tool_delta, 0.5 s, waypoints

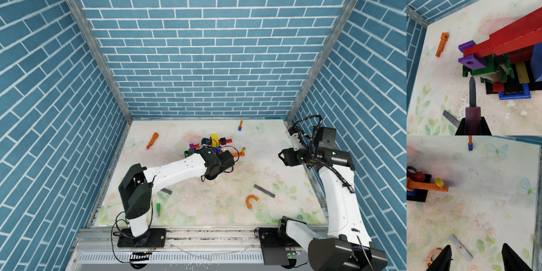R 355 605 398, -15 78 60, 97 0 23, 54. L -47 667 407, -38 65 66, 89 45 8, 14. Camera 861, 0 77 64, 100 1 0

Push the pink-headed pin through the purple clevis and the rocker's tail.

R500500500500500500501 L501501513505502504486
